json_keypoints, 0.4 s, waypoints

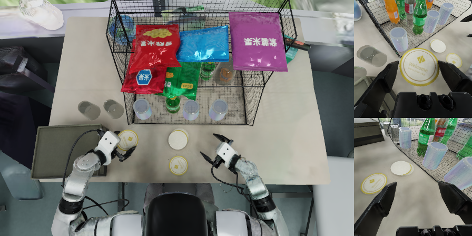R 236 -124 72, 59 67 -45, 77 -64 6, 81. L 250 181 141, 56 -53 -64, -67 -75 4, 78. Camera 136 -3 843, 26 0 -96, -3 -100 -1
{"right": {"points": [164.9, -204.4, 125.8, 196.5, -91.5, 69.0, 274.6, -155.9, 74.8]}, "left": {"points": [183.0, 244.8, 218.4, 217.2, 145.0, 143.2, 282.3, 218.0, 139.5]}}

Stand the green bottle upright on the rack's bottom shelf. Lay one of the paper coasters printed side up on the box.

{"right": {"points": [182.3, -157.5, 116.4, 199.3, -45.7, 51.4, 284.7, -101.0, 58.7]}, "left": {"points": [176.3, 369.4, 250.9, 240.2, 289.1, 175.4, 277.8, 365.5, 174.1]}}
